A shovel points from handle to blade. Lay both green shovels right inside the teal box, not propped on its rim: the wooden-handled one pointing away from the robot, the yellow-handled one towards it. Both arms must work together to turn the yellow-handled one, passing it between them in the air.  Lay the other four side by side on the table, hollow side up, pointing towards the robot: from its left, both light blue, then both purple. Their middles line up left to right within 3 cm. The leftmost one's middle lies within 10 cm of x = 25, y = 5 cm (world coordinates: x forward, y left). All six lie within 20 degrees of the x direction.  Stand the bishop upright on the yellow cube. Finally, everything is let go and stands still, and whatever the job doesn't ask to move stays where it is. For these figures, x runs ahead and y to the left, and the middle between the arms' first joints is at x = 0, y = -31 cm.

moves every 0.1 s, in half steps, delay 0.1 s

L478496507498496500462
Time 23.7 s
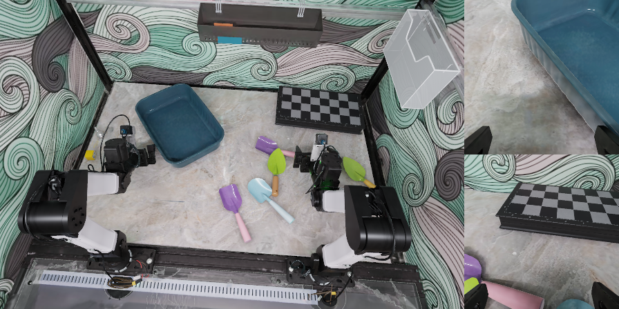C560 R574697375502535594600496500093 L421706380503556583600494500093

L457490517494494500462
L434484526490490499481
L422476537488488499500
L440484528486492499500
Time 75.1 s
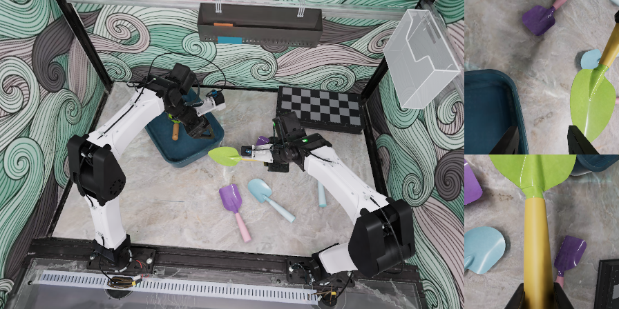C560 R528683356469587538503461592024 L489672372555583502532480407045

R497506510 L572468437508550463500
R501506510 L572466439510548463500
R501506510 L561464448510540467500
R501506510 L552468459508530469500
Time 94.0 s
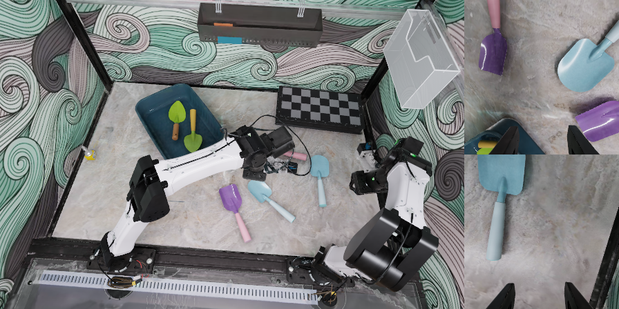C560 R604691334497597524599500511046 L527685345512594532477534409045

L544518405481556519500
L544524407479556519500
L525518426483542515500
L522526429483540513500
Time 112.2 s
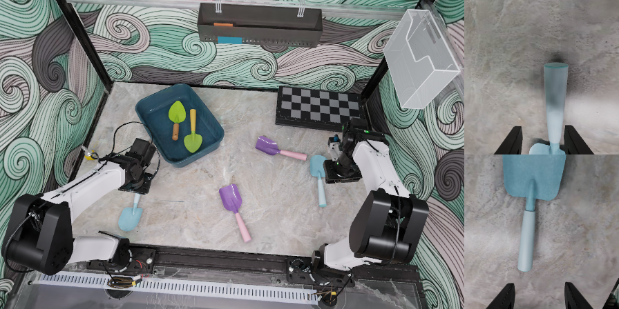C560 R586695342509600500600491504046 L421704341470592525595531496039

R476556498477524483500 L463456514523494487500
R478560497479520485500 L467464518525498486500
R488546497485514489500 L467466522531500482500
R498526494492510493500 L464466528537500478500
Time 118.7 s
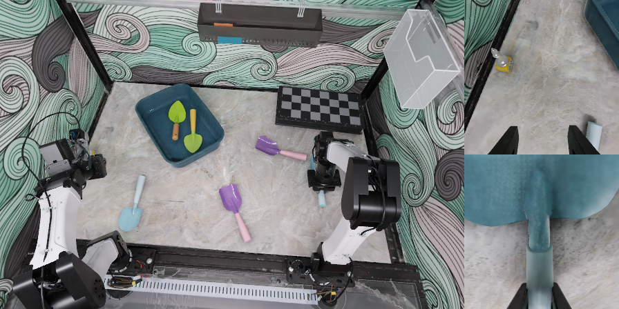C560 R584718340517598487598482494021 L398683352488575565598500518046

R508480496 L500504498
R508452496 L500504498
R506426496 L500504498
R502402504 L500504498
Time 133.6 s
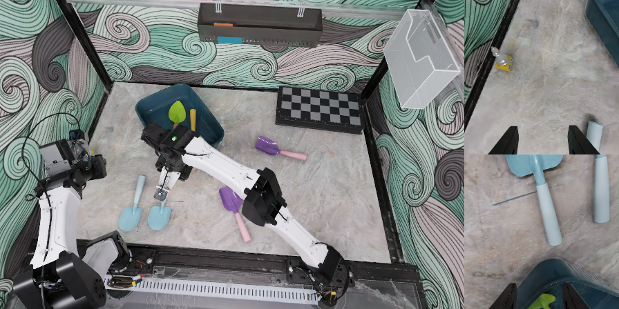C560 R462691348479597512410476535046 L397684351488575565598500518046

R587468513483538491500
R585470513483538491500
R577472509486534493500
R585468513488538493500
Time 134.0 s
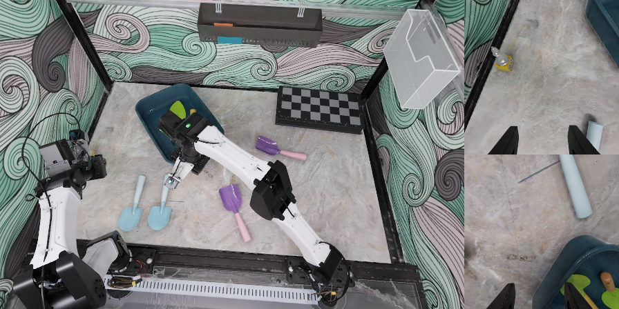C560 R474691352487599507416485552046 L397684351488575565598500518046

R589464514490540497500
R579462511494536498500
R581462517494538498500
R581464521496542500500
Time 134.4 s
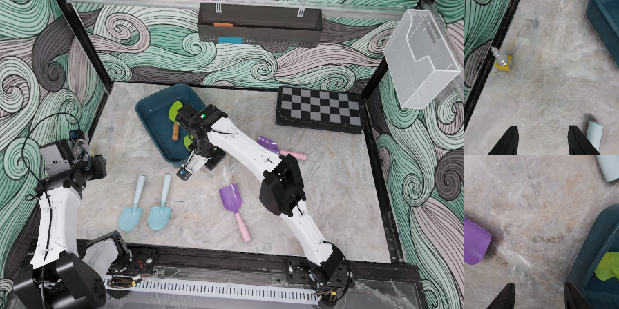C560 R486690355492600504426491566046 L397684351488575565598500518046

R573470515496538498500
R581470517496540498500
R581468521498542498500
R575468515500536498500
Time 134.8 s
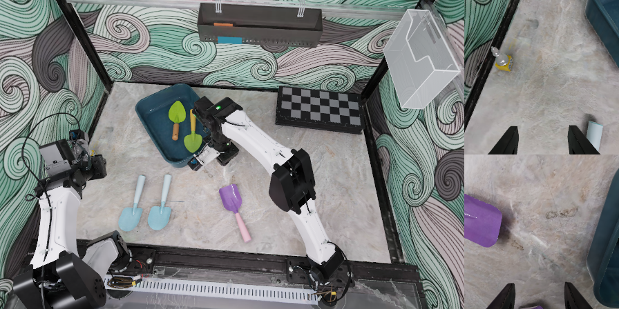C560 R498690359495600501439496579046 L397684351488575565598500518046

R579468519500538498500
R583470519500540496500
R575470517500538496500
R581472517500540494500
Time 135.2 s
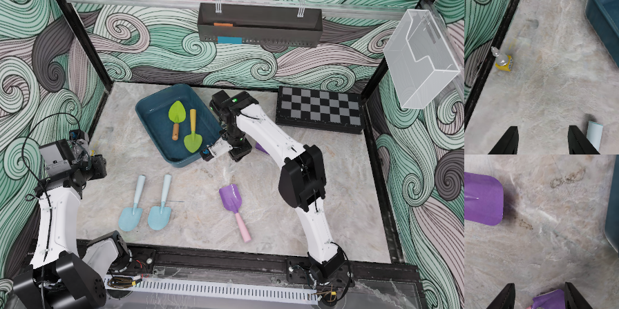C560 R509690363497600500455498589046 L397684351488575565598500518046

R587472517500540494500
R583472511499536492500
R587470513501538492500
R589470514501540492500
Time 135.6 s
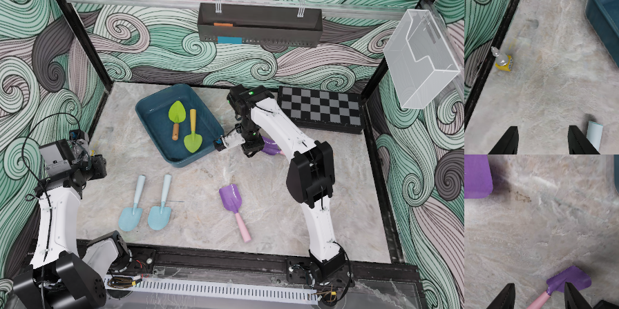C560 R520690368499600499472501596046 L397684351488575565598500518046

R585470511499538492500
R591472512499538492500
R593472514501538490500
R589472514501536490500
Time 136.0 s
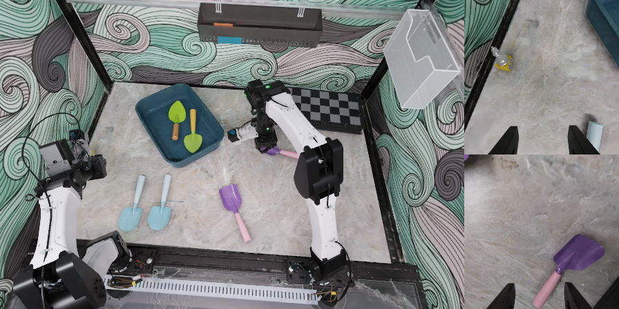C560 R533690372502600498490502599046 L397684351488575565598500518046

R591474516501536490500
R593478518501536490500
R595484520501536490500
R569488512499528492500
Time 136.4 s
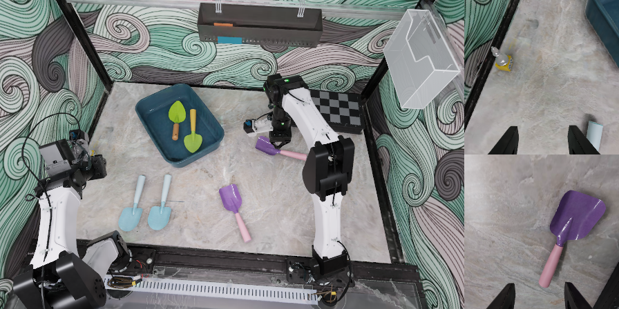C560 R547688376505600498508501600046 L397684351488575565598500518046

R561512510498526492500
R559534510497526490500
R563550514497528490500
R555544511498524492500
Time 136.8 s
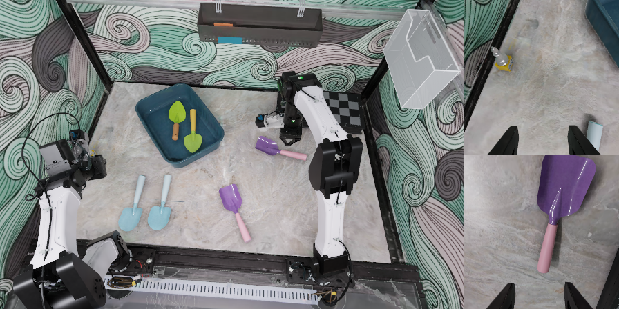C560 R555691377507600497519502598046 L397684351488575565598500518046

R541544511499518492500
R522542507500514494500
R514544503500510494500
R512540503500510496500
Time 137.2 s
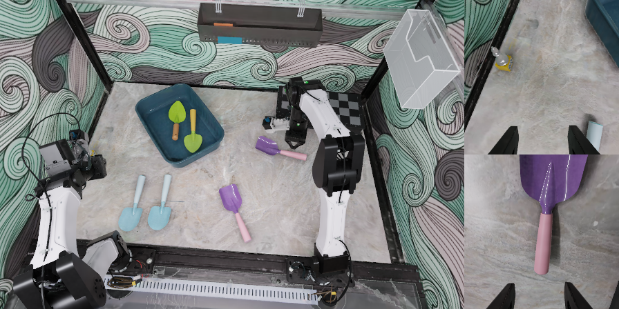C560 R560697378509600496526502596046 L397684351488575565598500518046

R512534503500508496500
R510528505502508496500
R512526503500508496500
R514526501500508496500
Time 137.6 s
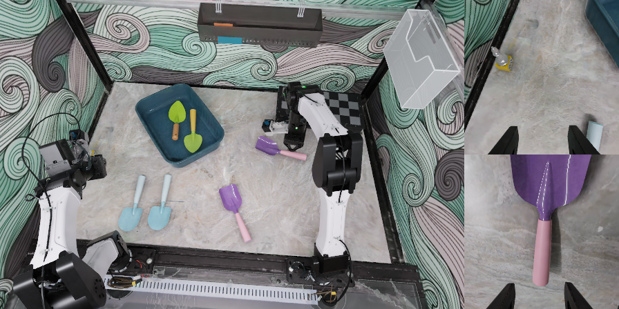C560 R560702379509600496528501596046 L397684351488575565598500518046

R514524499500508496500
R516524497498508494500
R514518499498508496500
R514510499498506496500
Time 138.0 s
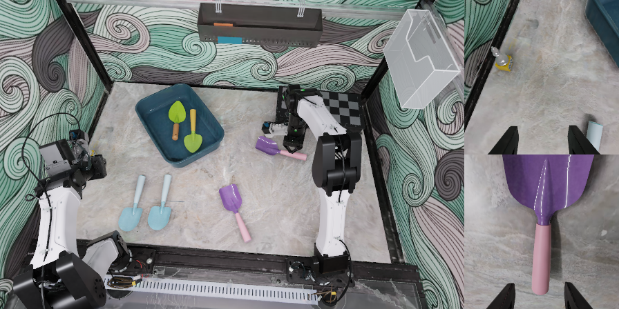C560 R560705379509600497529500596046 L397684351488575565598500518046

R514508497498506496500
R514506495498506496500
R512506495498506496500
R512506493498506496500
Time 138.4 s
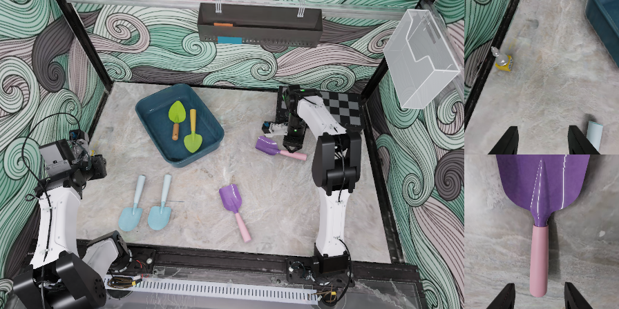C560 R560705380509600497530500596046 L397684351488575565598500518046

R514504493498504496500
R514504493496504496500
R512502495498504496500
R512502495498504496500
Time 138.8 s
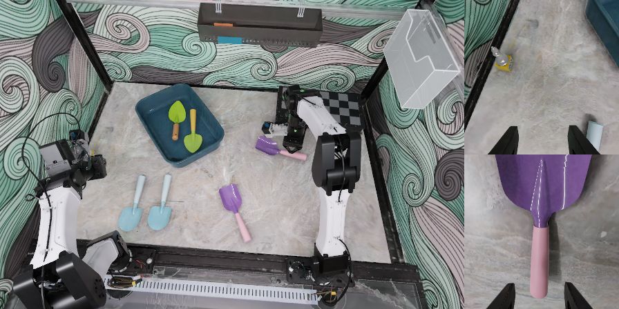C560 R561705380509600497530500595046 L397684351488575565598500518046

R512502495498504496500
R512502495498504496500
R512502495498504496500
R512502495498504496500
R508502494
R506502494
R502502494
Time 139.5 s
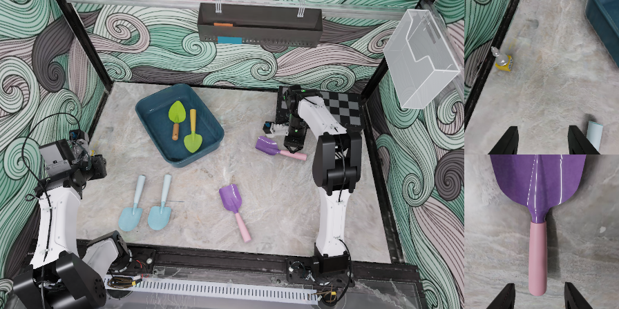C560 R562706380511599497531500595046 L397684351488575565598500518046

R502500496
R502500496
R502500496
R502500496
R502500496
R502500496
R500500496
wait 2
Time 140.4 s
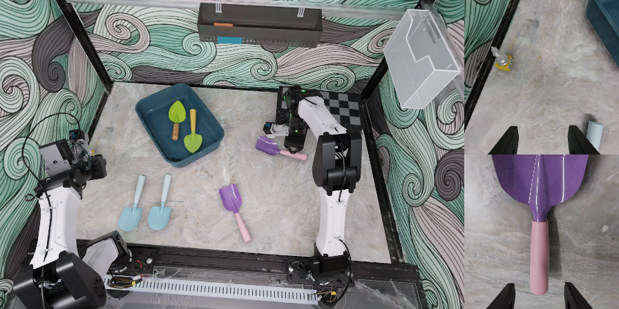C560 R562706379511599496531500595046 L397684351488575565598500518046

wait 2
R502522500500502500500
R506544500
R508564499500504500500
R506570504
R503558512506504502500
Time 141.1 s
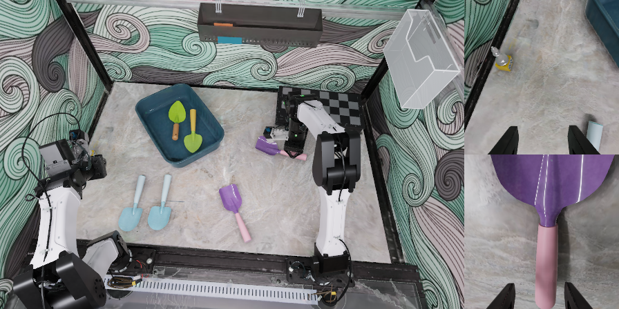C560 R563713377511599492533504594046 L397684351488575565598500518046

R499544516508502501500
R497528518508502501500
R499520516508502501500
R499516510
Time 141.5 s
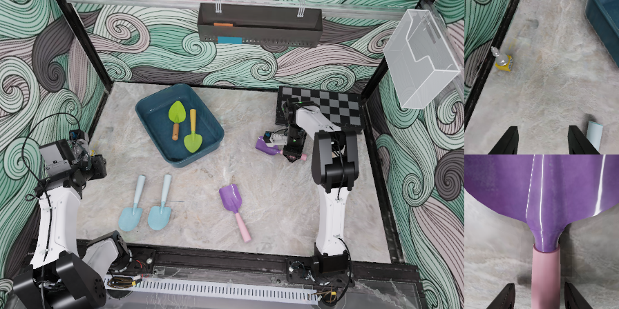C560 R563719378511599494534502594046 L397684351488575565598500518046

R498514506
R500510506504500502460
R500506506502500502460
R498506502502500500476
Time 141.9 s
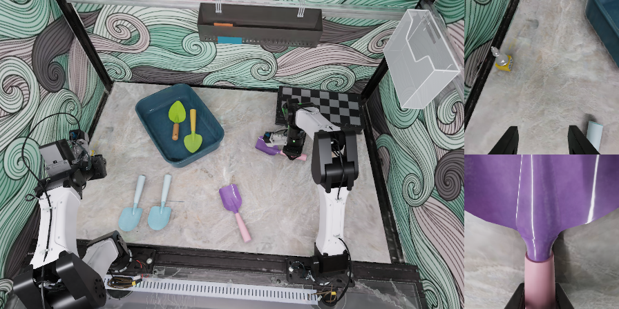C560 R563720378511599495534501594023 L397684351488575565598500518046

R498506502502500500478
R498506502502500500478
R498506502500500502478
R498478502
R498450502
R498424502
R498404506
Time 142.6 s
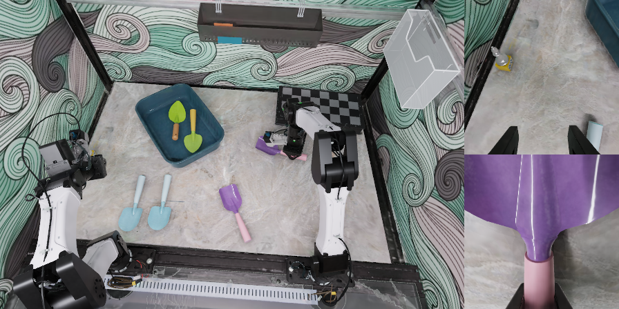C560 R563717378511599494534502594023 L397684351488575565598500518046

R500422502
R500442496
R501460492
R500464498
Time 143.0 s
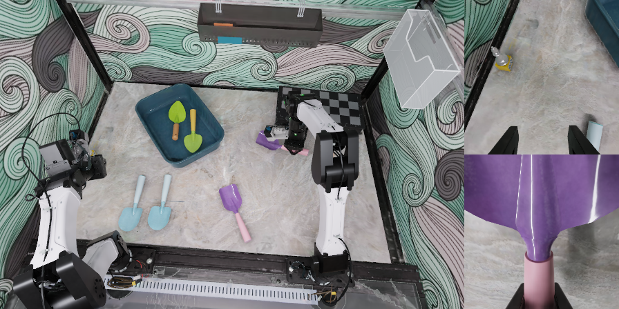C560 R563712378512599492534504594023 L397684351488575565598500518046

R498464502508500501490
R498464506508500501490
R498464506508500501490
R498464506508500501490
R498464506510498501490
R498464506510498501490
R498466506508498501490
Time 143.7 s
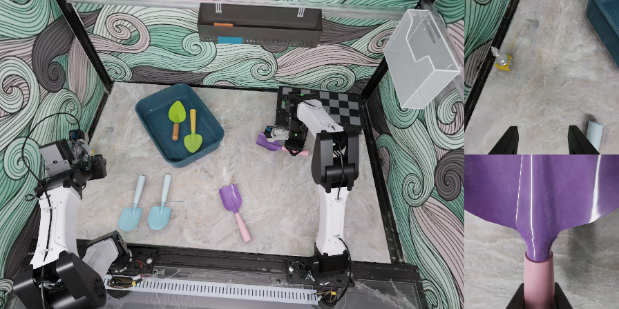C560 R563711378512599491535504594023 L397684351488575565598500518046

R498468506508498501490
R498472506508500501490
R498472506508500501490
R498472506508498501490
R498472506508498501490
R498472506508498501490
R498472506508500501490
R498472506508500501490
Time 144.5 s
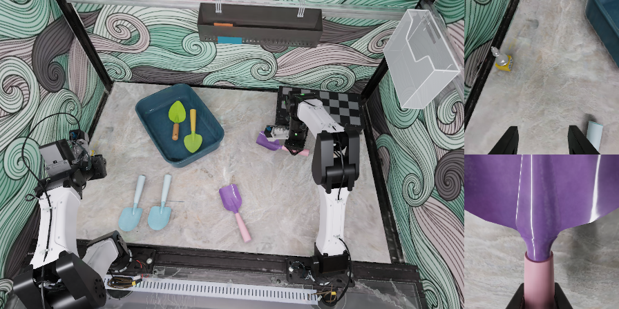C560 R563710378512599492535503594023 L397684351488575565598500518046

R498476506506498502490
R498480504
R498482504
R498482504
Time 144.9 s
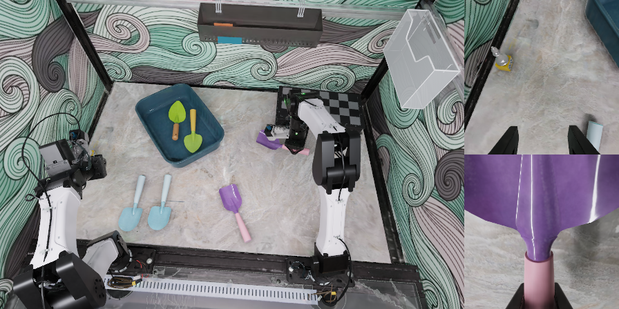C560 R563709378511599493535503594023 L397684351488575565598500518046

R498482504
R498482504
R476484496504490502490
R451484485504482504490
R428486474504472504490
R410490468502462504490
R418496475502464506490
R422498477502462506490
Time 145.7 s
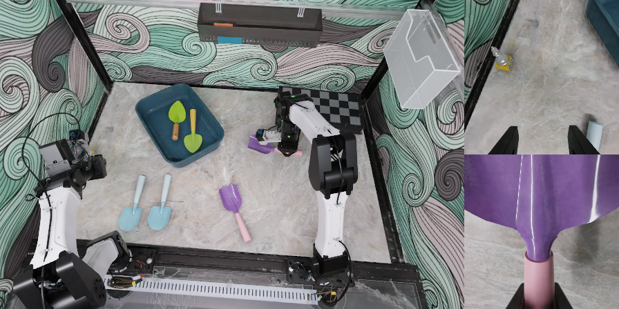C560 R552707373512599495520503598023 L397684351488575565598500518046

R422500473502458506490
R436498478502466506490
R426498477502460508490
R422498475502454508490
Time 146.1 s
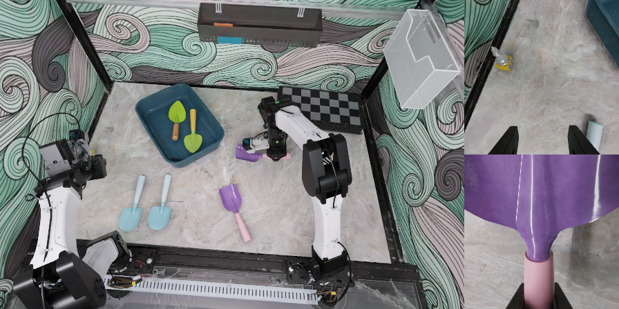C560 R542708370512599496503503600023 L397684351488575565598500518046

R414498469501448508490
R408498466501444508490
R408498466501444508490
R414498467501444508490
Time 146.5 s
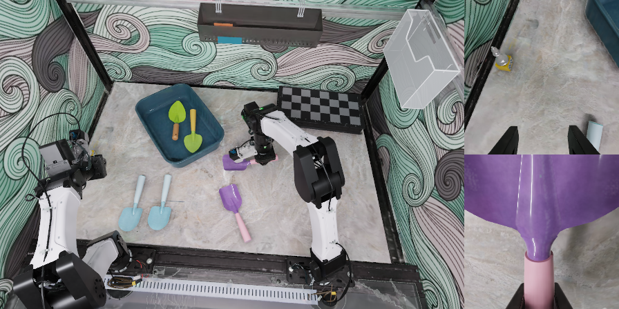C560 R530708365511599499477504597023 L397684351488575565598500518046

R416498467500444506490
R416498467500442506490
R416498467500442506490
R414496471501442508490
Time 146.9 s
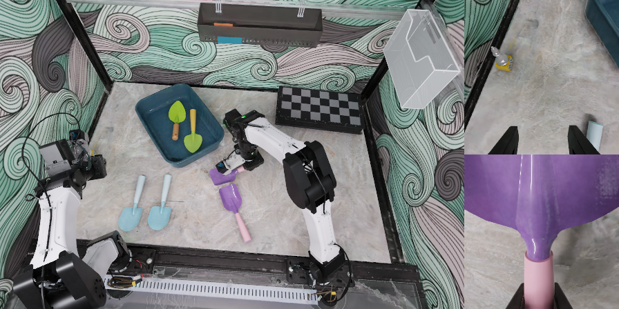C560 R518708359510599501451504587023 L397684351488575565598500518046

R412498473501444508490
R410502474500442506490
R410508470498442504490
R412518465496442500490
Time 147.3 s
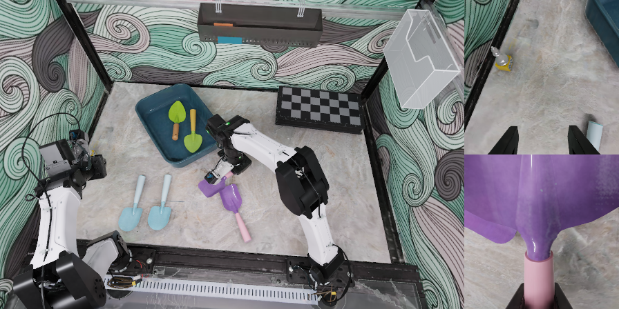C560 R504705355506600506429500570023 L397684351488575565598500518046

R413524461494442498490
R415526457494442496490
R415524455494444496490
R413522455494446494490
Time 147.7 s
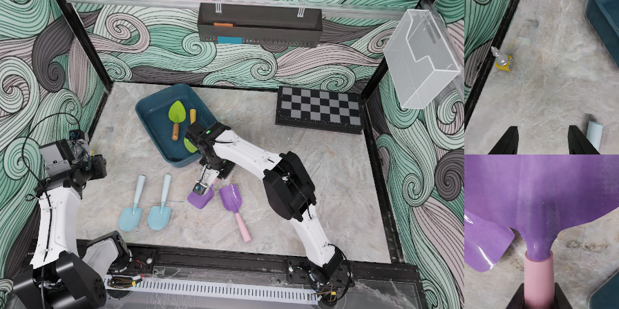C560 R490705351503600508412499548023 L397684351488575565598500518046

R438522464494458494490
R439528462494462494490
R441532460494462492490
R438532464494462492490
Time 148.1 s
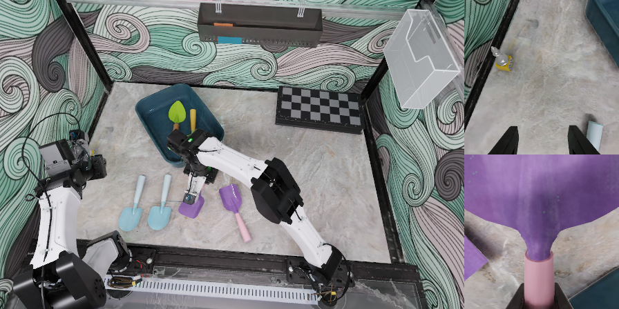C560 R479705346502600509405499530023 L397684351488575565598500518046

R439546462496466492490
R456556465493472490490
R468562470493478490490
R475556480496482492490
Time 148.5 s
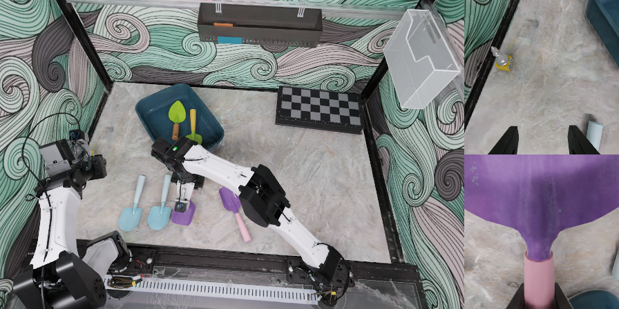C560 R470709342501600509401500516023 L397684351488575565598500518046

R485552483496488494490
R489548489498492496490
R492546493498494498490
R495552490498494496490
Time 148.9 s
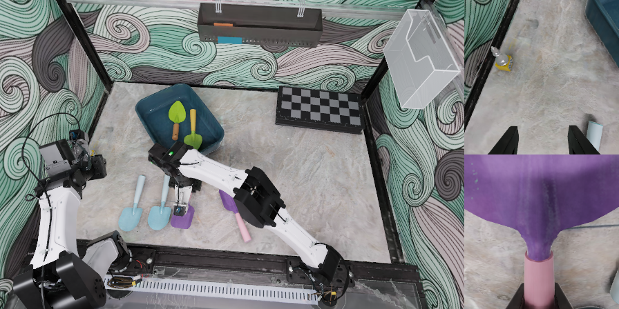C560 R468712341502600509401500513023 L397684351488575565598500518046

R495552490496494496490
R495550490498494496490
R495546490498494496490
R497546488496494496490
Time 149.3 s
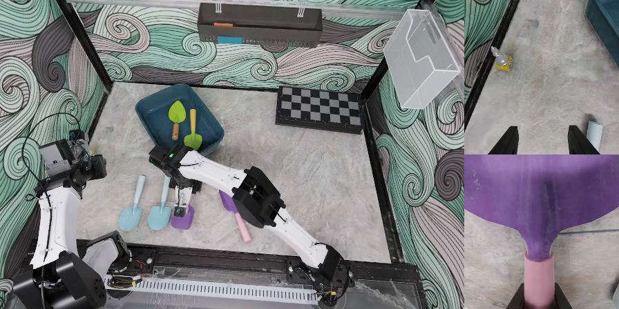C560 R468715341502600509401500513023 L397684351488575565598500518046

R497542490496494496490
R497540490496494496490
R497540488496496494490
R499540488496496494490
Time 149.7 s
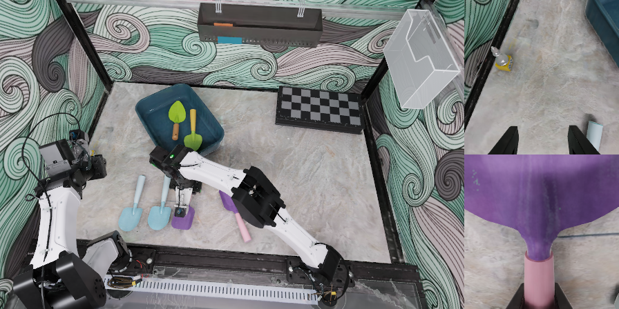C560 R468716342501600509401500513023 L397684351488575565598500518046

R499540488496496494490
R499538488496496494490
R499538488496496494490
R499538488496496494490
R499538488496496494490
R499538488496496494490
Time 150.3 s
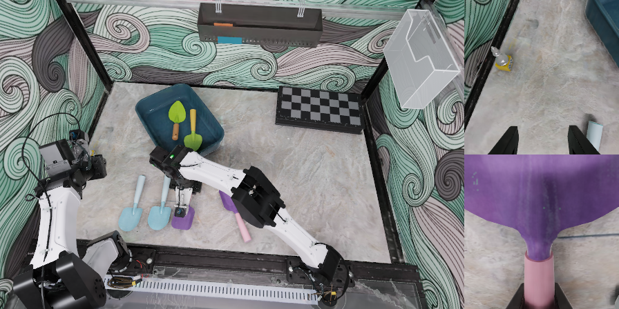C560 R468717342501600509401500513023 L397684351488575565598500518046

R499532488496496494490
R499520490
R500506494
R500506494
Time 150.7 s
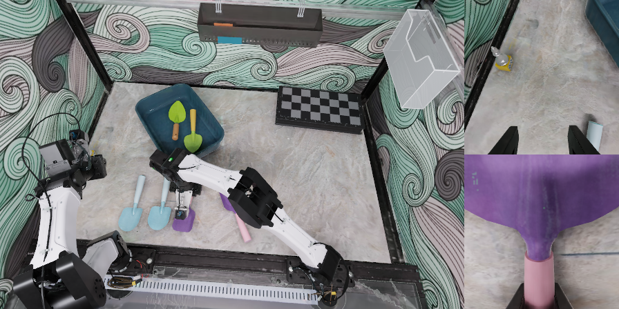C560 R468720341503600508401502512023 L397684351488575565598500518046

R500506496
R500506494498498500518
R500506494498498500518
R500506496498498500516
R498506496
R496508496
